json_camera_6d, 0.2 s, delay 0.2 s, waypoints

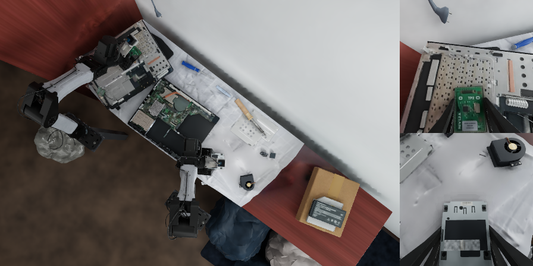R 60 131 1247, 60 5 80, -4 100 -3, 74. L -299 -358 1196, 46 -43 78, 65 76 3, 50. Camera 1265, 0 -4 -100
{"right": {"position": [0.060, 0.131, 1.247], "rotation": [0.798, 0.011, -0.602, -0.038, 0.999, -0.032], "gripper": 0.074}, "left": {"position": [-0.299, -0.358, 1.196], "rotation": [0.602, -0.493, -0.628, 0.654, 0.756, 0.033], "gripper": 0.050}}

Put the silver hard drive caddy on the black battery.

{"right": {"position": [0.061, 0.132, 1.223], "rotation": [0.806, 0.006, -0.592, -0.036, 0.999, -0.038], "gripper": 0.059}, "left": {"position": [-0.298, -0.359, 1.169], "rotation": [0.607, -0.497, -0.620, 0.653, 0.757, 0.032], "gripper": 0.036}}
